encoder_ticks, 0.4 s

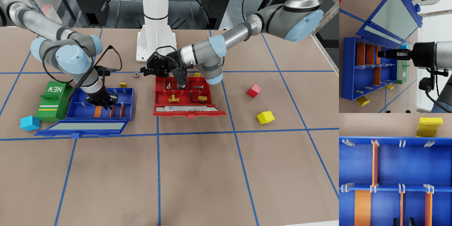R joints 39 -63 98 -88 116 -120, 475 -240 79, 0 0 -100, 1 100 0, 19. L joints -29 -127 -81 -176 -117 -100, 381 -51 217, -1 -91 -42, 0 -42 91, 25. Camera 803 7 704, -41 7 -91, 5 100 5
2496,1332,3159,1050,3363,687,19,1714,600,1131,50,720,915,25

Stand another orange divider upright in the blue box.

2509,1308,3161,1065,3371,678,19,1714,600,1131,50,720,915,24
